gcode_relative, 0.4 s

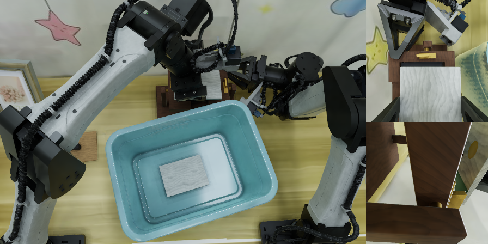R 409 -154 103, 25 97 1, -10 1 100, 20. L 352 -80 154, 1 -46 -89, -100 2 -3, 79. Camera 59 -5 726, 32 -5 -95, -6 -100 3

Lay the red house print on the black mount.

T1 G91 G1 X-0.4 Y0.0 Z0.0 A0.0 B0.0 C0.0 S9.6
T2 G91 G1 X0.0 Y-0.4 Z-0.5 A0.0 B0.0 C0.0 S59.7
